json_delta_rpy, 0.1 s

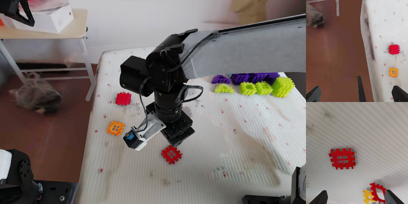R 165 -20 86, 6 -10 -99, 80 60 -1, 76. L 276 350 321, 47 -2 -88, -3 -100 1, 94. Camera -99 22 501, 67 1 -75, 5 -100 3

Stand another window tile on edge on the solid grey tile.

{"right": {"position": {"x": -4.1, "y": -0.6, "z": -4.3}, "rotation": {"roll": -1.3, "pitch": -1.2, "yaw": 1.3}}}
